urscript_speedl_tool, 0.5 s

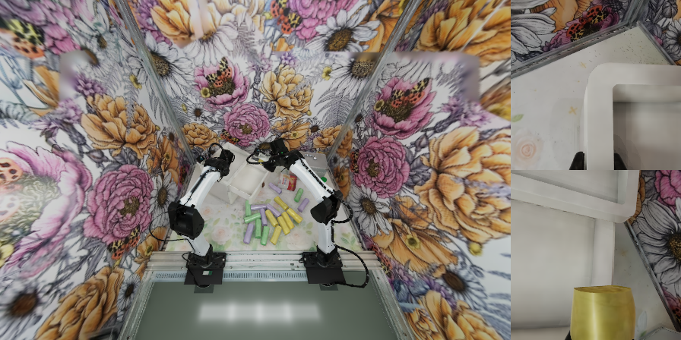R 58 615 577, -43 73 53, 42 -36 83, 25. L -257 639 515, -59 68 44, 50 -12 86, 17. Camera 901, 1 76 65, 100 -1 0

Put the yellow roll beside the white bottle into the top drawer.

speedl(in_tool([0.044, -0.044, 0.067, -0.06, 0.01, -0.03]), a=5) # right
rq_move(227) # right
speedl(in_tool([0.000, 0.000, 0.000, 0.00, 0.00, 0.00]), a=5) # left
rq_move(247) # left
